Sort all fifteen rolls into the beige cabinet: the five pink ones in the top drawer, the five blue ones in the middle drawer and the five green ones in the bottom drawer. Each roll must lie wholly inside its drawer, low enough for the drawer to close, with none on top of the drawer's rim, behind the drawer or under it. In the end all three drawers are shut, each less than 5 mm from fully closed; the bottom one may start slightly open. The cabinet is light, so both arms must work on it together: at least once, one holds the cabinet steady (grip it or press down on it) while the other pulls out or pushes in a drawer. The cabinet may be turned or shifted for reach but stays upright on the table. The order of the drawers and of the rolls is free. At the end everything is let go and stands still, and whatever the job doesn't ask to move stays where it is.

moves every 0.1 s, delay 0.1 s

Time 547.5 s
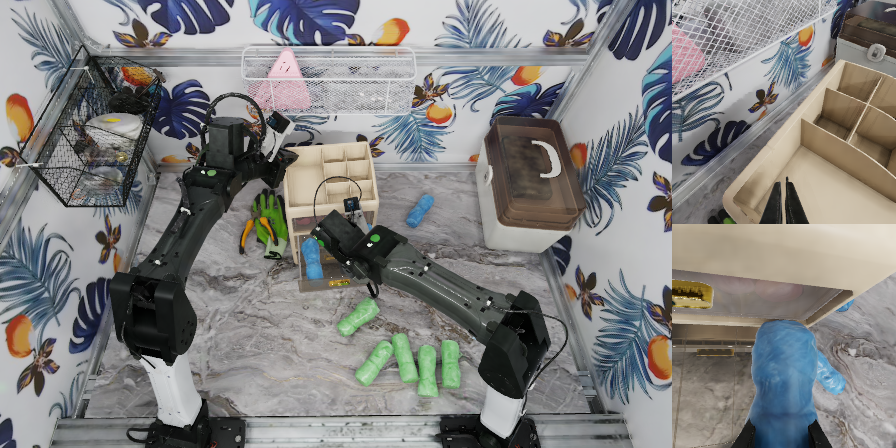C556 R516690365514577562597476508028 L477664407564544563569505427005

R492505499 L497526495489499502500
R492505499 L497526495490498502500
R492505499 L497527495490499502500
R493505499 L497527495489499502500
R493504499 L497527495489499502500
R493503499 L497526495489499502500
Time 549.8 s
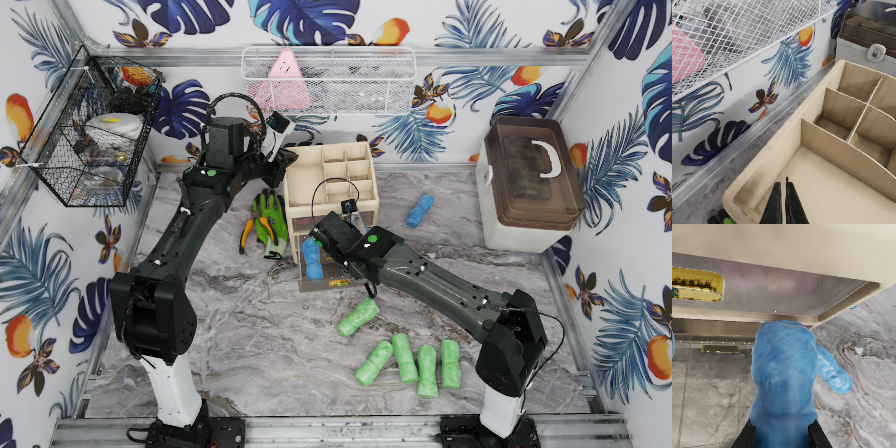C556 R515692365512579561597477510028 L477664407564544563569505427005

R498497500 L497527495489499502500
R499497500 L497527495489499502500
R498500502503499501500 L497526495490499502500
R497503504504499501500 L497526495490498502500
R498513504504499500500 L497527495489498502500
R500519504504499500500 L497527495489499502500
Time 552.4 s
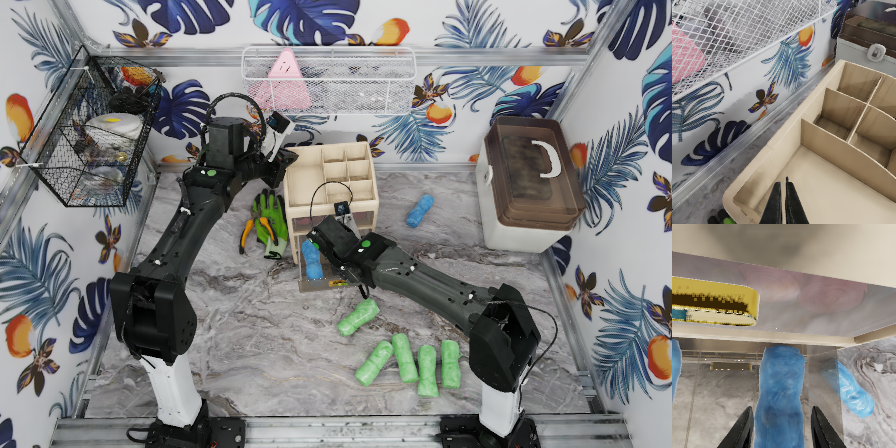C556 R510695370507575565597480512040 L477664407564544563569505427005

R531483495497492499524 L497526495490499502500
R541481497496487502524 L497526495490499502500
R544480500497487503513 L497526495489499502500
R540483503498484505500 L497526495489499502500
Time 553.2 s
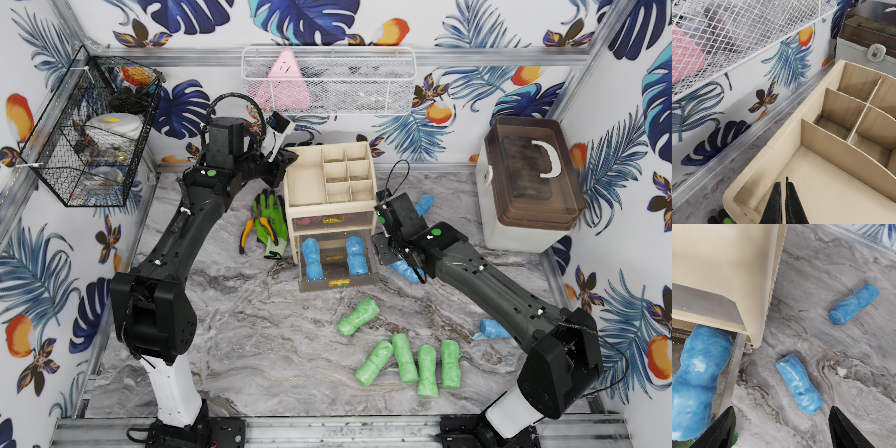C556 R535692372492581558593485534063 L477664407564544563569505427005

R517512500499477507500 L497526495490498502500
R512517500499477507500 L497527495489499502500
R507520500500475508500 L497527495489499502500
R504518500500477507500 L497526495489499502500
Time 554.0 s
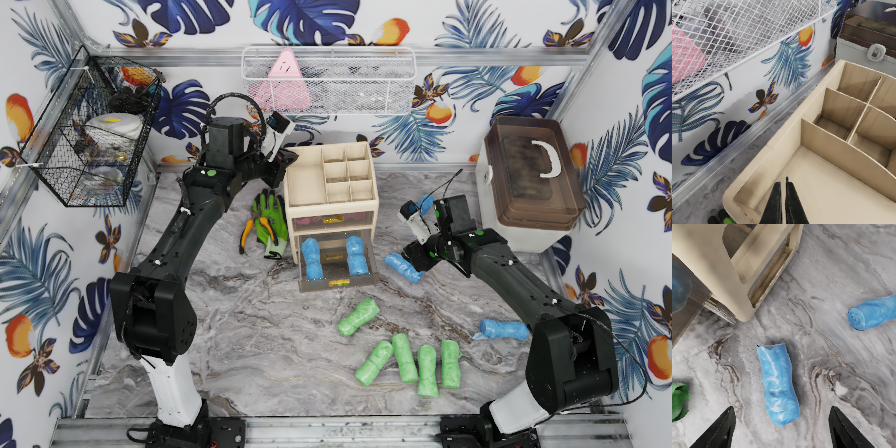C556 R547708374467584544577496564063 L477664407564544563569505427005

R497516498499488505500 L497527495490499502500
R496513498499490505500 L497526495490498502500
R497514497499491504500 L497526495490498502500
R499514496498493503500 L497526495489499502500
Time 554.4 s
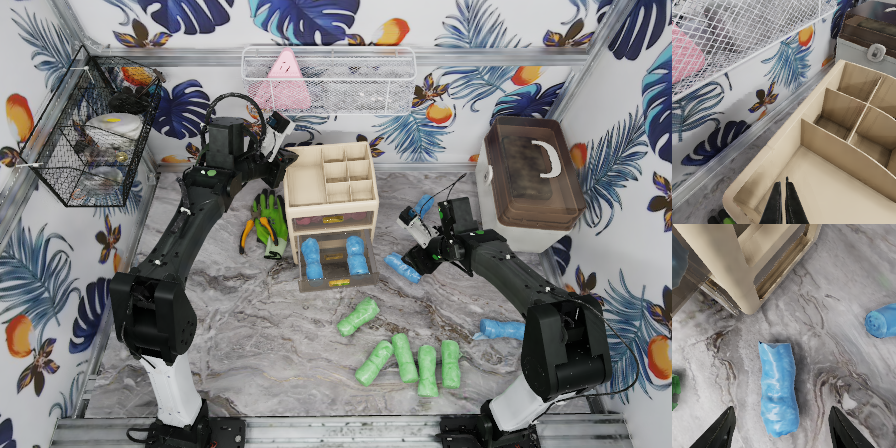C556 R547712374462583540570498571063 L477664407564544563569505427005

R499510495498494503500 L497526495489499502500
R498509496499496503500 L497526495490499502500
R498510496499497503500 L497526495490499502500
R498512495498498503500 L497527495489499502500
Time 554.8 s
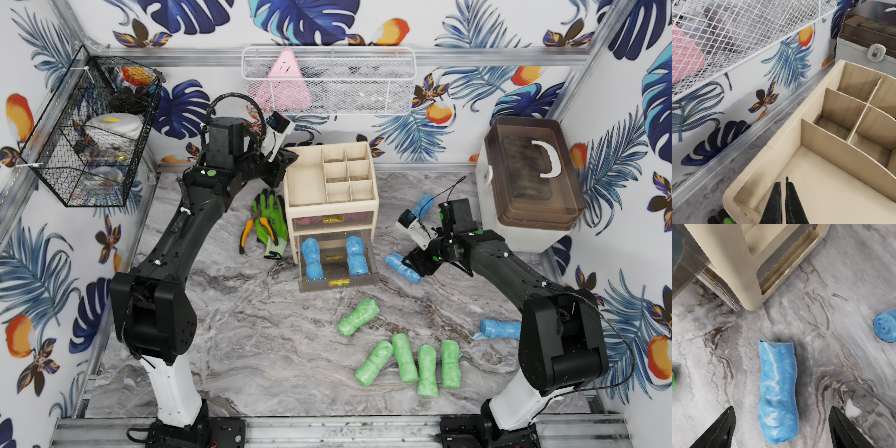C556 R546714374460583539568498573063 L477664407564544563569505427005

R498513495498499503500 L497527495489499502500
R498510495498499503500 L497526495489499502500
R499507496498499503500 L497526495490499502500
R498504496498499503500 L497527495490498502500
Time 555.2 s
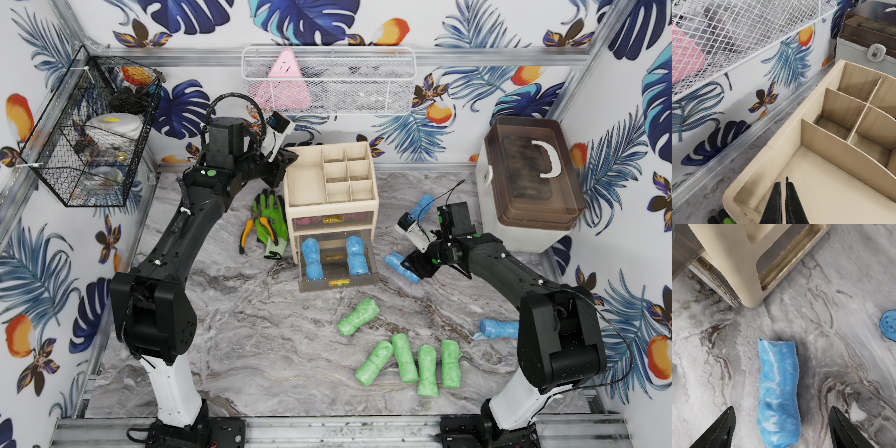C556 R546717374460583539568498574063 L477664407564544563569505427005

R498503496498499503500 L497526495489498502500
R498503495498499503500 L497526495489499502500
R498503495498499503500 L497526495490499502500
R499503495498499503500 L497527495489499502500
R499503495498499503500 L497526495490499502500
R498503495498499503500 L497526495489499502500
R499503495498499503500 L497526495489499502500
R499503495498499503500 L497526495490499502500
R499503494498499503500 L497526495490499502500
R499503494498499503500 L497526495490499502500
R499503494497499503500 L497526495489499502500
R499503494497499503500 L497527495489499502500
R499503494497499503500 L497526495490498502500
R499503494497499503500 L497526495490498502500
R499503494497499503500 L497527495489499502500
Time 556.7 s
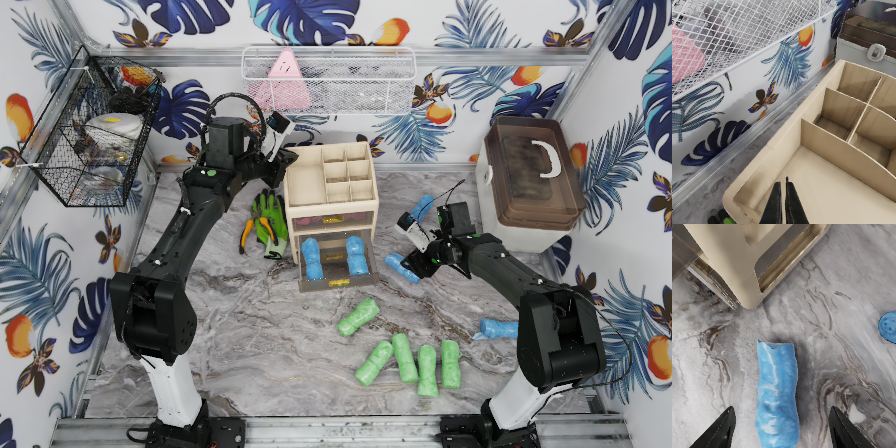C556 R546717375460583539568498574063 L477664407564544563569505427005

R499504494498499503500 L497527495489499502500
R500504495 L497526495489499502500
R500503496 L497527495489499502500
L497526495490499502500
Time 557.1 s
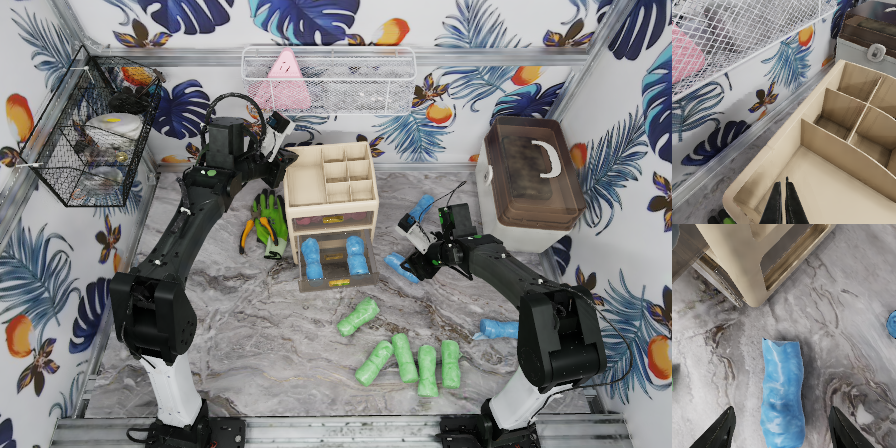C556 R546718373458582538567501574063 L477664407564544563569505427005

L497526495490499502500
L497526495490499502500
R500507499 L497526495489499502500
R499513499500499500500 L497527495489498502500
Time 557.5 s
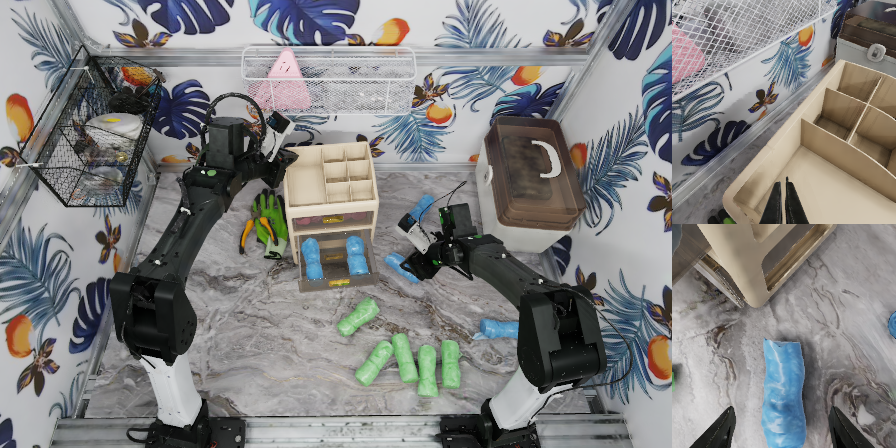C556 R546718373457582537567501574063 L477664407564544563569505427005

R498523500 L497526495490498502500
R497530503500498500500 L497526495490499502500
R497531505 L497526495489499502500
R496527507 L497527495489499502500
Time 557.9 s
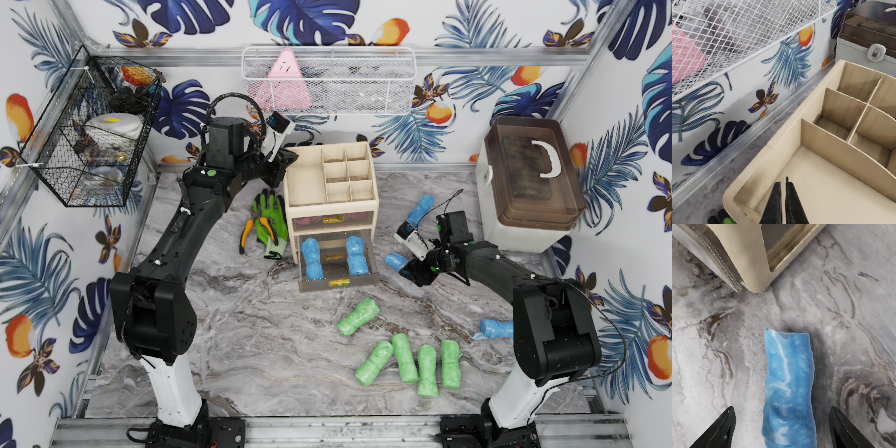C556 R546728372457584534566504575063 L477664407564544563569505427005

R496519508504499500500 L497526495489499502500
R496514508505499500500 L497526495490499502500
R496510508504499500500 L497526495489498502500
R496509506504499500500 L497527495489499502500
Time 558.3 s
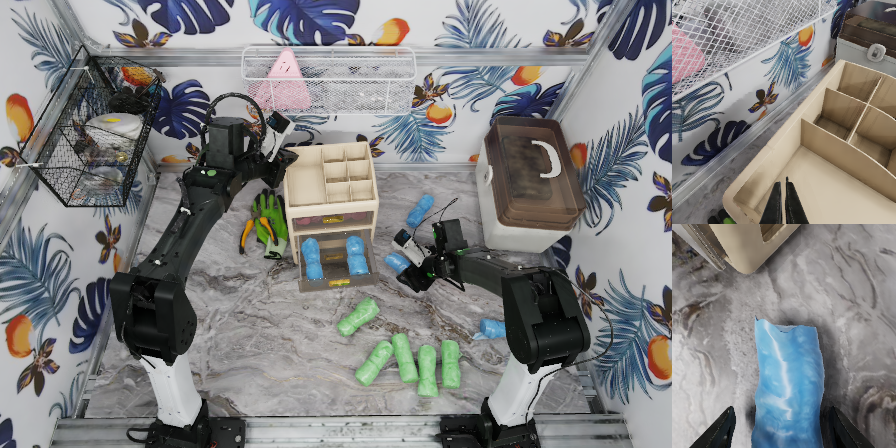C556 R546734373457583535566503575063 L477664407564544563569505427005

R497505505 L497526495489499502500
R497502503 L497526495489499502500
R498502502501500500495 L497526495490499502500
R498502501500500500495 L497526495490499502500
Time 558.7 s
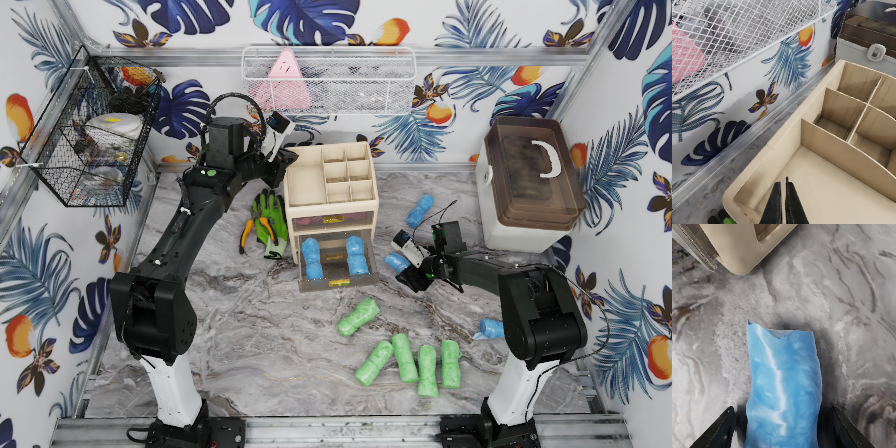C556 R546735374457582536566501575062 L477664407564544563569505427005

R498502501500500500490 L497526495489499502500
R498502500500500500490 L497526495489499502500
R498502500500500500490 L497526495490499502500
R498502500500500499490 L497527495490498502500
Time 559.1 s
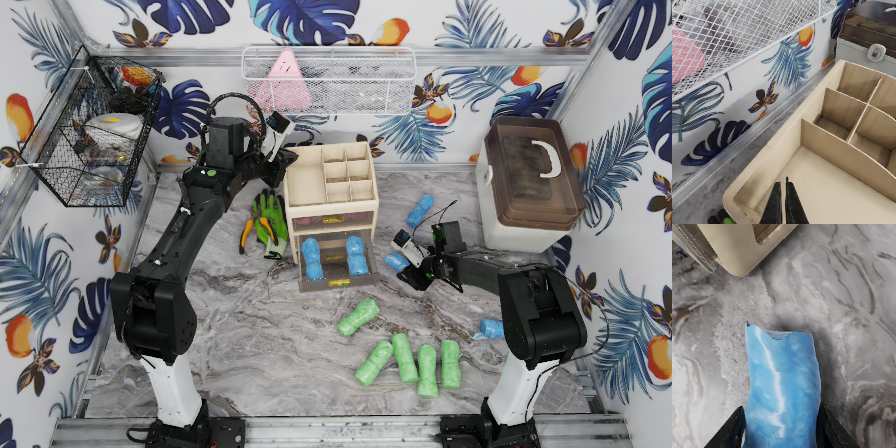C556 R545735374457582537566501575048 L477664407564544563569505427005

R498502500500500499490 L497526495490498502500
R498502500500500500490 L497526495489499502500
R499502500500500500490 L497527495489499502500
R498501500500500500490 L497526495489499502500
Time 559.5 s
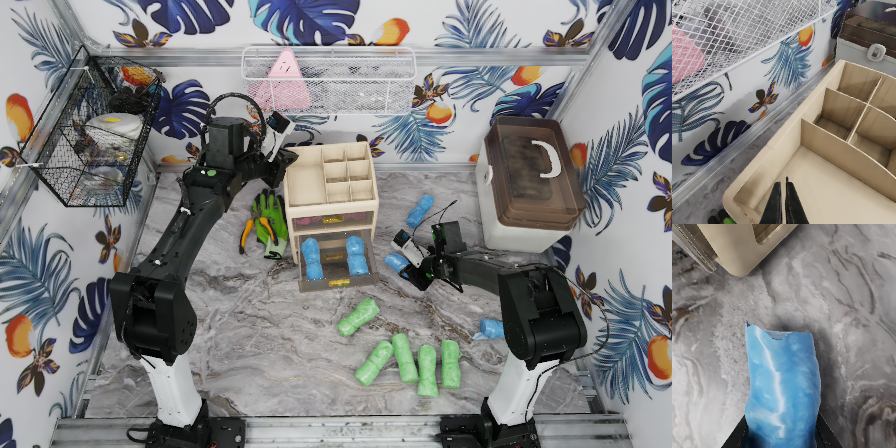C556 R545735374457582537566501575033 L477664407564544563569505427005

R497502500500500499490 L497526495489499502500
R498502500500500499490 L497526495490499502500
R499501500500500500490 L497527495490499502500
R499502500500500499490 L497526495490499502500
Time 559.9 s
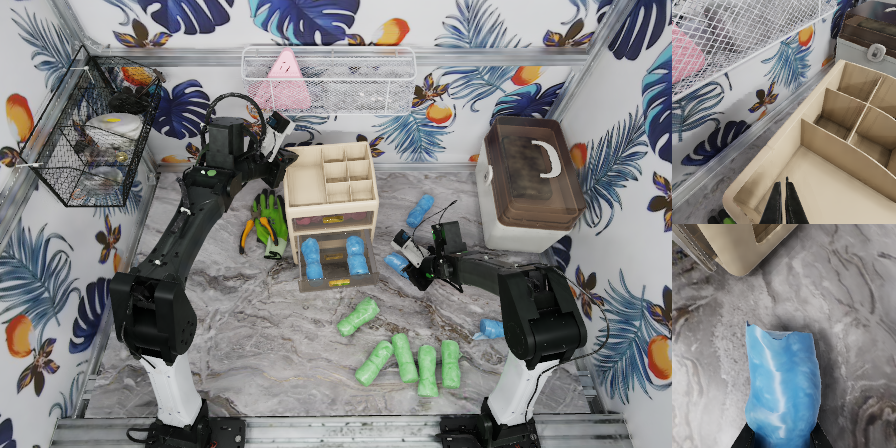C556 R545735374457582537566501575028 L477664407564544563569505427005

R498502500500500499490 L497526495489499502500
R498501500500500500495 L497527495489499502500
R499501500500500500495 L497527495490498502500
R499496500500500499495 L497526495490498502500
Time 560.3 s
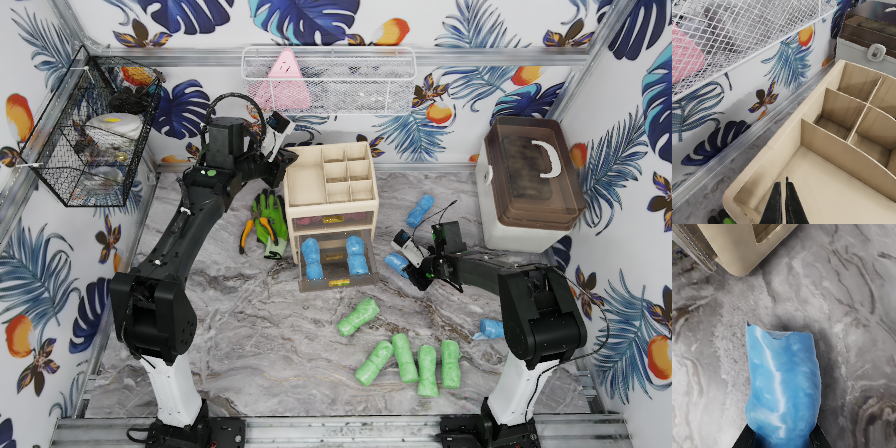C556 R545735374457582537566501575027 L477664407564544563569505427005

R498490500500500499505 L497527495489499502500
R496477498500503500500 L497527495489499502500
R495464497500506500500 L497526495489499502500
R492444494501511500500 L497526495490499502500
R489428494503516500500 L497526495490499502500
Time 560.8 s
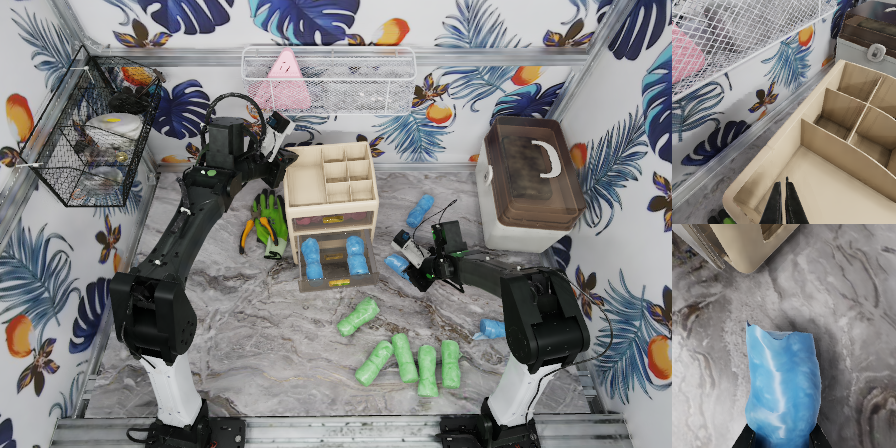C556 R545731371458584535568504573027 L477664407564544563569505427005

R488418493504521500500 L497526495489499502500
R490418491503525500500 L497526495489499502500
R488424487501528500500 L497526495490499502500
R486430484500531499500 L497526495490499502500
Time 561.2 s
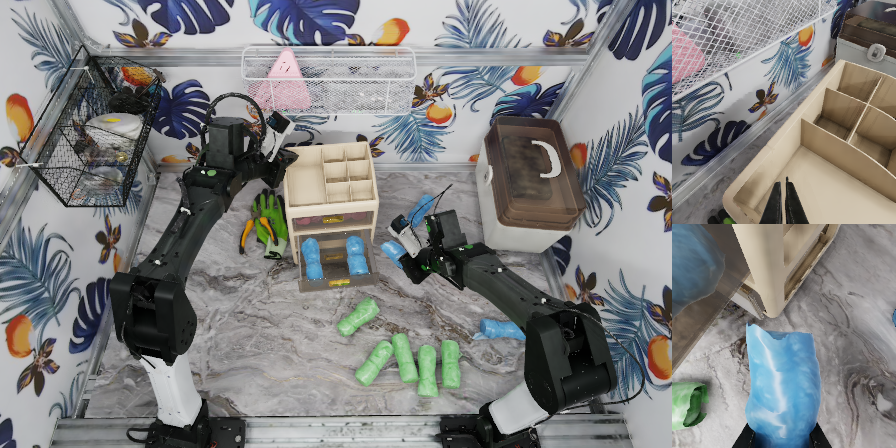C556 R539710368463582544577501564027 L477664407564544563569505427005

R475440484500532499500 L497526495490498502500
R467446486501533499500 L497527495489498502500
R467460492501530500500 L497527495489499502500
R470472499502528500500 L497526495489499502500
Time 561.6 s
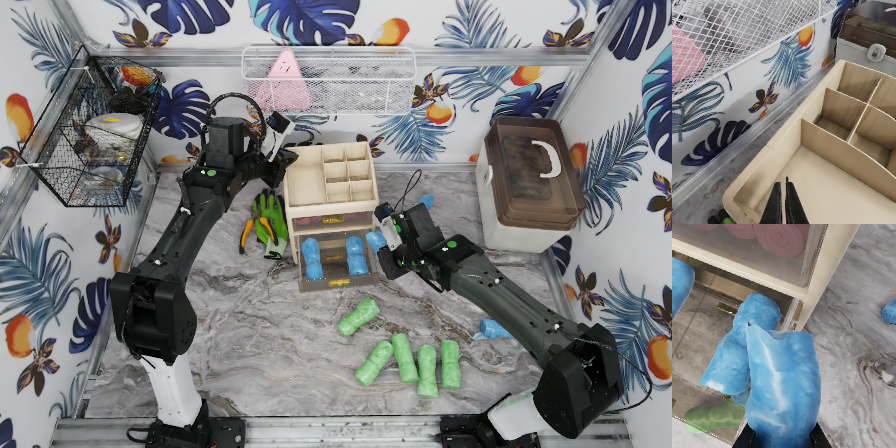C556 R523691361473582550589502545027 L477664407564544563569505427005

R474485504501526499500 L497526495489499502500
R488490505502521498500 L497526495489499502500
R483487506504518499500 L497526495489499502500
R477484507505516500500 L497526495490499502500
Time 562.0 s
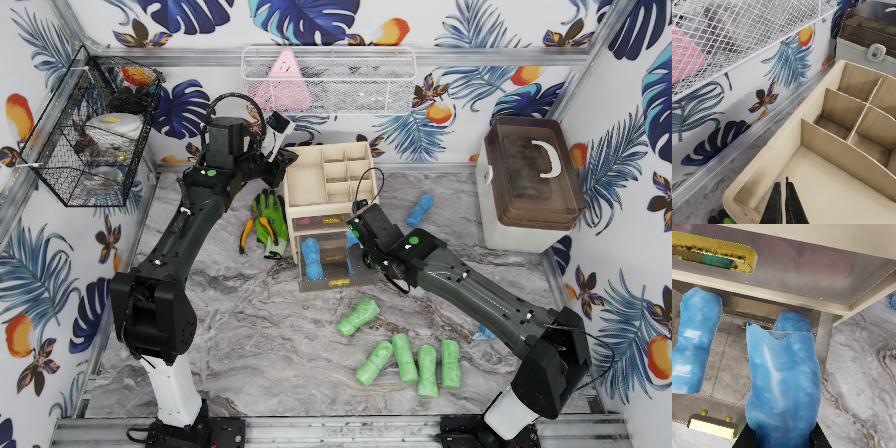C556 R515691360482584551595501532027 L477664407564544563569505427005

R466483510506516500500 L497526495490498502500
R474486507506512500500 L497526495489498502500
R480489507505512499500 L497526495489499502500
R484489507505512499500 L497526495490499502500
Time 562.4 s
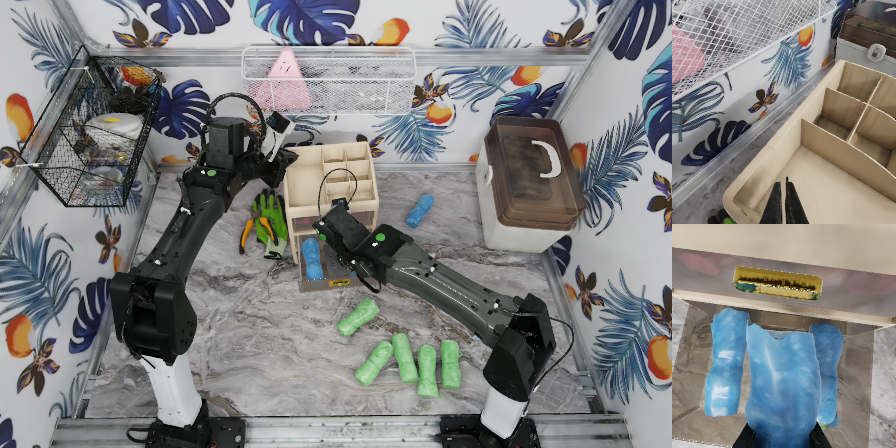C556 R503691360487585552597500524027 L477664407564544563569505427005

R480487511506512500500 L497526495490499502500
R482489508506510500500 L497526495489499502500
R488493506506509499500 L497526495489499502500
R493494508506509499500 L497526495490499502500
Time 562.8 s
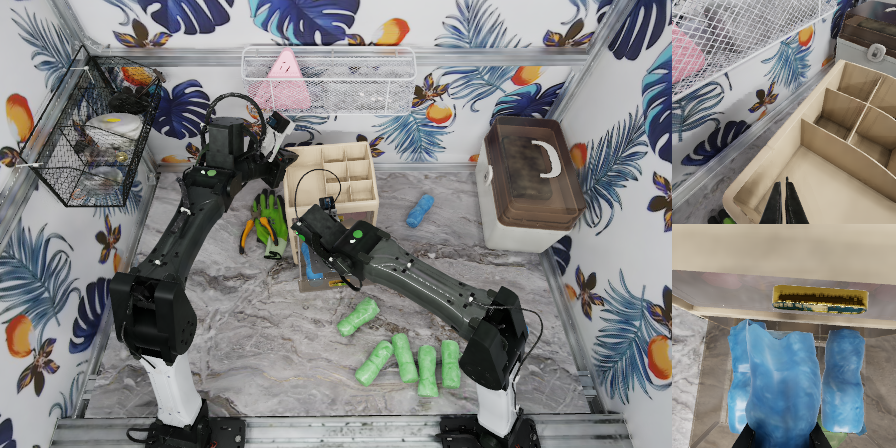C556 R496691362490584553598500518027 L477664407564544563569505427005

R496494510506508499500 L497526495490499502500
R497492509507507500500 L497526495489499502500
R499492508507506500500 L497526495489499502500
R499492507507505500500 L497526495490499502500
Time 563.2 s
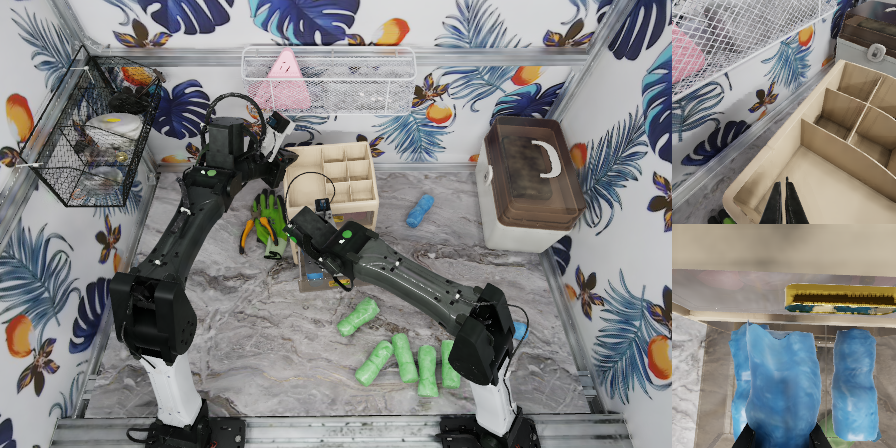C556 R495694363493585553599499514027 L477664407564544563569505427005

R499495508507505500500 L497526495490498502500
R499498508507504500500 L497526495490498502500
R499498507507504500500 L497527495489499502500
R500497506506504499500 L497526495489499502500
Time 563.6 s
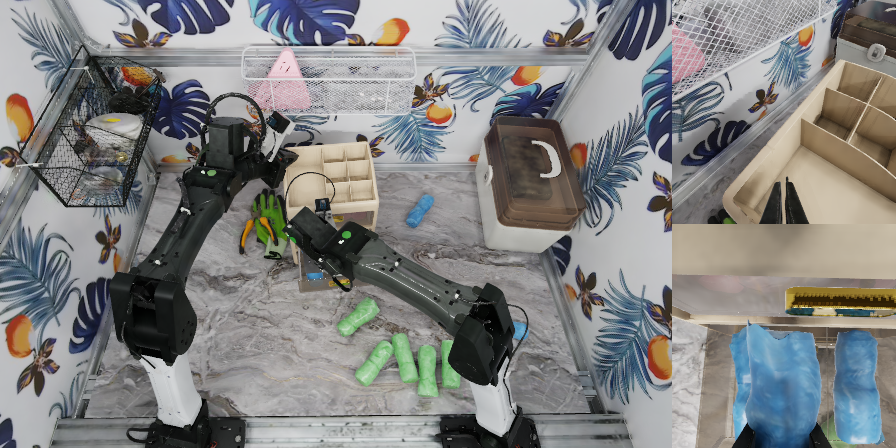C556 R494695364493584553599500514027 L477664407564544563569505427005

R500493507506504500500 L497526495489499502500
R500491507506504500500 L497526495489499502500
R500491507506504500500 L497526495490499502500
R500491507506504500500 L497526495490499502500
R500491507506504500500 L497527495489499502500
R500492507506504500500 L497527495489499502500
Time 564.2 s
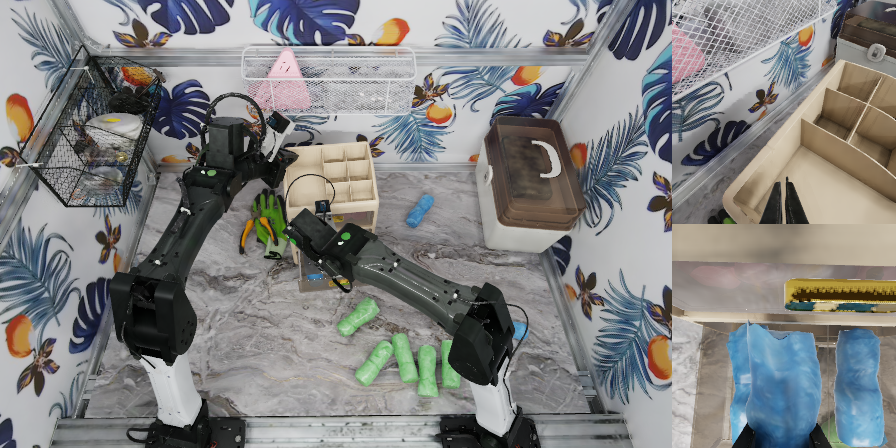C556 R495695364493584553599500513027 L477664407564544563569505427005

R499492506506503500500 L497526495490499502500
R499492505505502500500 L497526495490498502500
R498493504504502500500 L497527495489498502500
R499493503504502500500 L497527495489499502500
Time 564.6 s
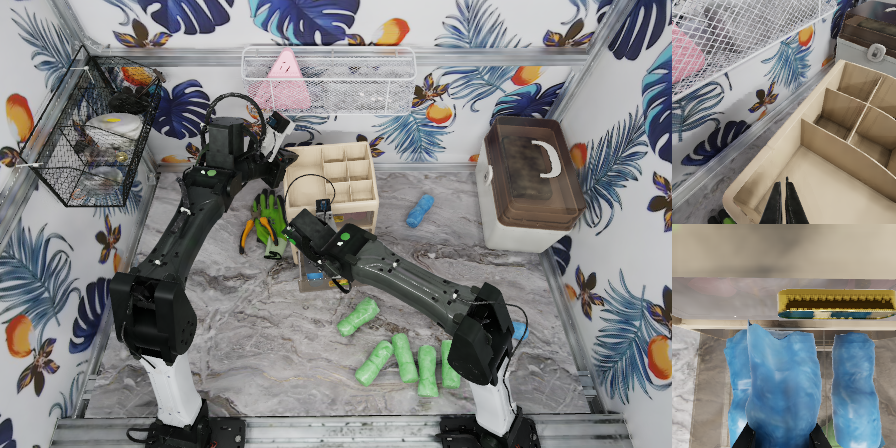C556 R495695365495583555599499511027 L477664407564544563569505427005

R498493503503501500500 L497527495489499502500
R498493503503501501500 L497526495490499502500
R498493503503501501500 L497526495490499502500
R498493502503501501500 L497527495489499502500
R498493502503501501500 L497527495489499502500
R499493502503501501500 L497527495489499502500
R499493502503501501500 L497526495490498502500
R499493502503501500500 L497526495490498502500
R499493502503501500500 L497526495489499502500
R499493502503501500500 L497526495489499502500
R499493502503501500500 L497526495490499502500
R499493502503501500500 L497526495490499502500
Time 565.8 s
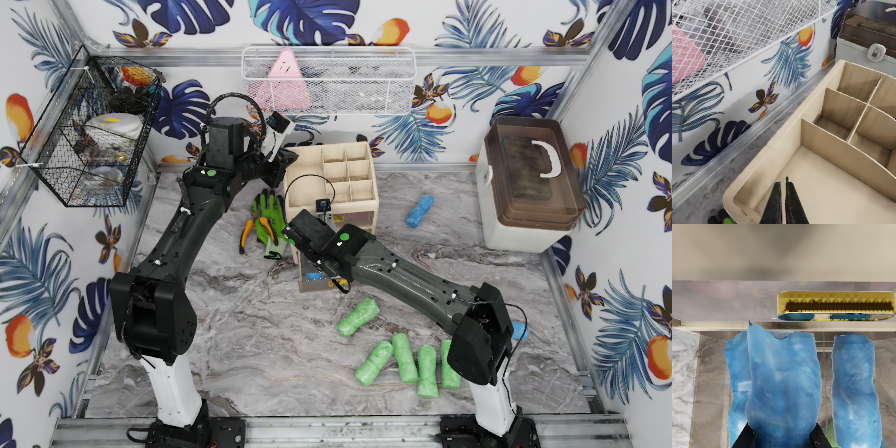C556 R495695365495583556599498511027 L477664407564544563569505427005

R499493502 L497526495490499502500
R499495502 L497526495489499502500
R500497501 L497527495489499502500
L497526495490499502500
